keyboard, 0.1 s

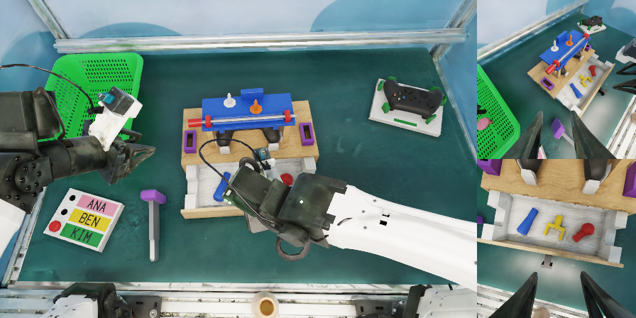R 33 589 202, -11 91 41, 97 1 23, 60. L -203 469 284, 54 64 54, 70 0 -71, 39. Camera 708, -4 88 47, 100 5 0

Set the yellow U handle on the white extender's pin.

R> a1 s1 x1
